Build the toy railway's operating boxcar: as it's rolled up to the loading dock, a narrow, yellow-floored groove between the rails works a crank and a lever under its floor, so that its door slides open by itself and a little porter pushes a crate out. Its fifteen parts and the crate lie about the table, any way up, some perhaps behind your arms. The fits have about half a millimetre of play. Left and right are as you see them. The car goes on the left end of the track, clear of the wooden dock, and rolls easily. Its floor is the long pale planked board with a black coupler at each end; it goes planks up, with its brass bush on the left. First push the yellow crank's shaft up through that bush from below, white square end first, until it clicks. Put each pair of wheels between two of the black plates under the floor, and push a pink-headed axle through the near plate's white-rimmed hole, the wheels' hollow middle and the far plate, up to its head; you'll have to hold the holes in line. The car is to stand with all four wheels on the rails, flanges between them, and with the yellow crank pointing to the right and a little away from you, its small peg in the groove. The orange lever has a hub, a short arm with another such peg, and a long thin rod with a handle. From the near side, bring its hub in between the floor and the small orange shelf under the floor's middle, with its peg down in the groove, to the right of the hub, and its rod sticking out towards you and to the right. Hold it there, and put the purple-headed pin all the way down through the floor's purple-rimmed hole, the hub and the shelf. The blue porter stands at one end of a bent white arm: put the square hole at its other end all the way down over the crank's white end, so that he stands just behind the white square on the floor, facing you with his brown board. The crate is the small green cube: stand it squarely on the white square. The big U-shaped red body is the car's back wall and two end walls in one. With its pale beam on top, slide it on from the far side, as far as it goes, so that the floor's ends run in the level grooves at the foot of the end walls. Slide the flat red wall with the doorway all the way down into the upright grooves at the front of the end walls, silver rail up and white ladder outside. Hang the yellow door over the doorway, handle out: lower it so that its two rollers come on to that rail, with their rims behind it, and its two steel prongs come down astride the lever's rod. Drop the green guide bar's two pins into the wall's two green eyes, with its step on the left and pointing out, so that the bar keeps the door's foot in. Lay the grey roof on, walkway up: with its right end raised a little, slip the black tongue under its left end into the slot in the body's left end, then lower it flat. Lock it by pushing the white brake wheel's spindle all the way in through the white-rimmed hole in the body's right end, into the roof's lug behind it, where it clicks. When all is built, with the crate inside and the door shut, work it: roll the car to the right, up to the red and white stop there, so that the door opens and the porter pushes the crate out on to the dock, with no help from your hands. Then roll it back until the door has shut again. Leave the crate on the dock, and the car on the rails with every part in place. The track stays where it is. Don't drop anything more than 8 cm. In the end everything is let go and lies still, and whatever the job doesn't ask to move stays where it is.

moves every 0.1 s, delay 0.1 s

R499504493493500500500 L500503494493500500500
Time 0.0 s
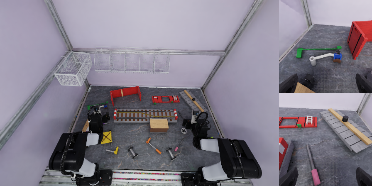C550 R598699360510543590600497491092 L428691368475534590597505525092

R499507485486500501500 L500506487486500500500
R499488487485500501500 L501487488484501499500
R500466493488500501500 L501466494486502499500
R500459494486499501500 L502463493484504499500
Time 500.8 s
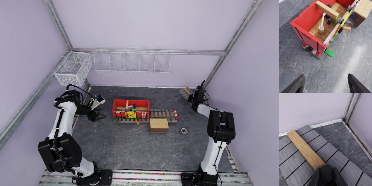C550 R617696409529555578593501464022 L446667349565571526552483416062

R419451477496480500490 L501523542489501462470
R423457474495480500490 L500525542492498463460
R426464472493481500490 L502526541494495464472
R427466471493480500490 L515516525491495470489
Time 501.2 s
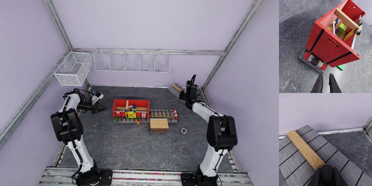C550 R591680406514555583599500484022 L446680364586549517541454421006

R426462471494480500490 L526505511488496475500
R426458468495479499490 L529491500488498482500
R426455466496479499490 L529487495488499487500
R426458463497478499490 L520492494489499491500
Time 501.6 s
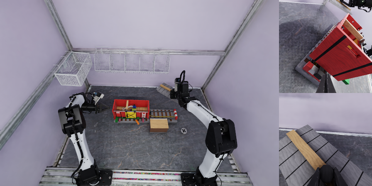C550 R566669401497558582600498505022 L450684369593532516533440427000

R427462460497478499490 L512495494491499493500
R428467457497478499490 L507494495494499495500
R428469455497477499490 L506494495495499496500
R427471454497477499490 L506495495495499496500
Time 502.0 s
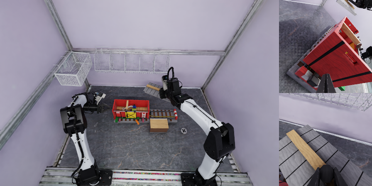C550 R540658393479557579596497527022 L453683369594529515531436430000

R427473453498477499490 L506495495495500496500
R426482453499477500490 L505495496496500497500
R425495454499477499490 L503496497
R430511458497479498490 L502497498
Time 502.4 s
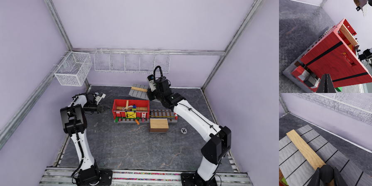C550 R514647381461554574587496549022 L454682368595527515530432433000

R434519464497481497490 L502499499
R451526473497485497490
R465526481498489498490
R480523490498493499490
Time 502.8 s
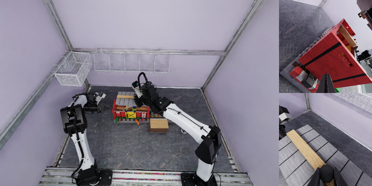C550 R492651370448556565576495565022 L454682367595527514529431434000

R488523495499496500490
R494529496497498498490
R497535494495498497490
R499529495496498497490
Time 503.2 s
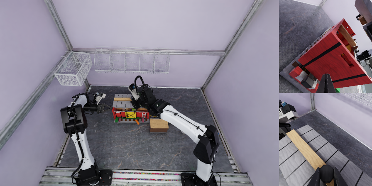C550 R489654369446555564574495567022 L454682367595527514529431434000

R500522496496499498490
R499516497497499498490
R499513497497499499490
R499514497497499499490
